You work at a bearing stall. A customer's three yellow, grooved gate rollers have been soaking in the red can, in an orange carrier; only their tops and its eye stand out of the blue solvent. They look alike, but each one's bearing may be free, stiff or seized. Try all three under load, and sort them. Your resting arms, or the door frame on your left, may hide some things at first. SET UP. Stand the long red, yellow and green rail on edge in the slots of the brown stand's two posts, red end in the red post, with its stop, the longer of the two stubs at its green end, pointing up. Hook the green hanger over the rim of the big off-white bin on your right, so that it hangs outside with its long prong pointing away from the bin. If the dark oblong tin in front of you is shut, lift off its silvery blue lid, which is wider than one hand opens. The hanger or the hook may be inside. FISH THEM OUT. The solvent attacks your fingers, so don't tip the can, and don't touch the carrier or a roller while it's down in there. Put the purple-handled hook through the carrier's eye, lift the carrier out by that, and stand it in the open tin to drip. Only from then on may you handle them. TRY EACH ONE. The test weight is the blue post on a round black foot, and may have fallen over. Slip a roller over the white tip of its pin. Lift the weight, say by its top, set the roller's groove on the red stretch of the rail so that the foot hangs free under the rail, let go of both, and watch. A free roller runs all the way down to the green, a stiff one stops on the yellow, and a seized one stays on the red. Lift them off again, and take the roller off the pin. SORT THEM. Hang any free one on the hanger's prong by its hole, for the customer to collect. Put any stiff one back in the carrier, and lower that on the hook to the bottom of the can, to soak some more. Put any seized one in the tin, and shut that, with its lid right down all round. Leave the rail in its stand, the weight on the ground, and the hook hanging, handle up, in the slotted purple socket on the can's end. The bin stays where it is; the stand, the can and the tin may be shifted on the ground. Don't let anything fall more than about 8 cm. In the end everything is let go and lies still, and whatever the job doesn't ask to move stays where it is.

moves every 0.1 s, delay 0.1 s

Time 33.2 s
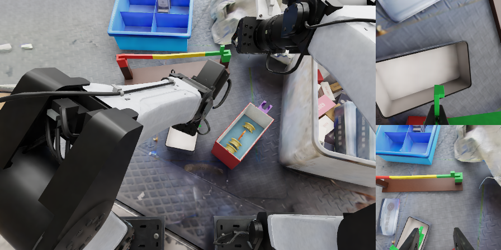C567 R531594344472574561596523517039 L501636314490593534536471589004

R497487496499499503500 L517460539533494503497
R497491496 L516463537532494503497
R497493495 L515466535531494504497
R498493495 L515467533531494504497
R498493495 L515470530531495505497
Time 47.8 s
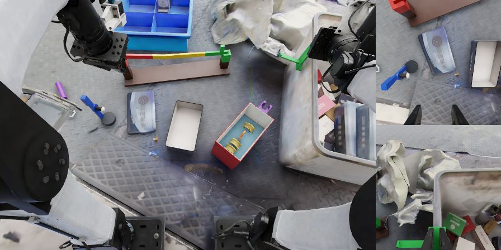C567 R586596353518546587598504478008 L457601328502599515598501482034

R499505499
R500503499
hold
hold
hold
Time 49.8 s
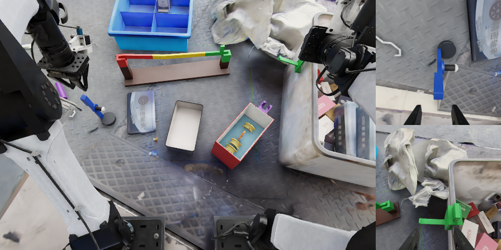C567 R575594345514559580598503481040 L424622327497599483599500483034

R468488495472503506500 L501496496
R462486496470502507500 L502497495497502500500
R474497490475503506500 L503499493497502500500
R478504484473504505500 L503500494497501500500
R478505482473504505500 L502500495
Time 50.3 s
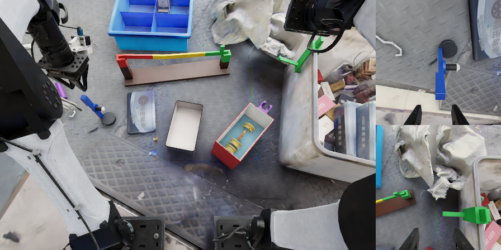C567 R562586349509577563598503482040 L424621327496598483598501482034

R479497489476503504500 L502500496
R479495490480502504500 L502500497
R484498487481502503500 L501501498
R489499487483503502500
R491500489486502502500
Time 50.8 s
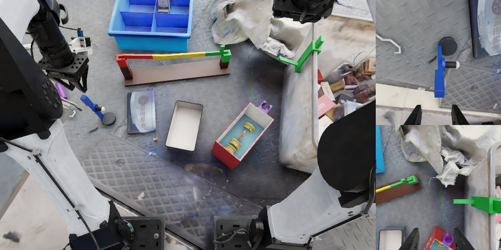C567 R555583353507588548598502481040 L424621326496598481598500482034

R491500488487502502500
R493499488489502502500
R493498490490501501500
R493498490490501501500
R493498492491501501500
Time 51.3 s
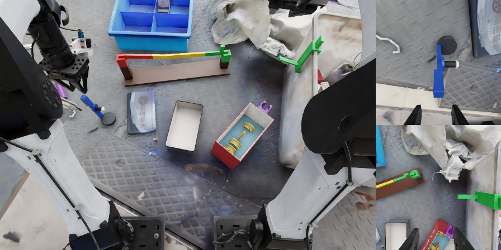C567 R552581354506591540598502481040 L424621325496598481598500482034

R495500490492501501500
R497502487493501501500
R498502486494501500500
R499501489495501500500
R499500490496501500500
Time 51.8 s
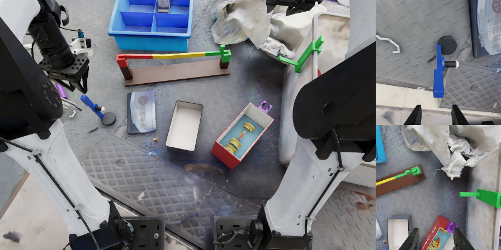C567 R551581353505593537598502481040 L424621325496598481598500482034

R499500491496501500500
R499500493
R500499496
R500501498
hold
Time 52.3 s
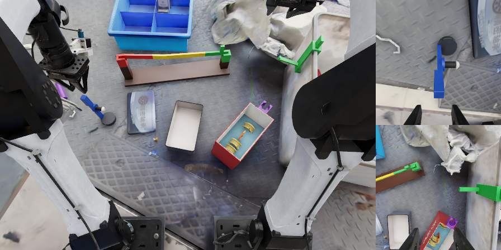C567 R550581351506594534598501480040 L424621326496598481598500482034

hold
hold
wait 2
L498509502
L496518504
L497526502
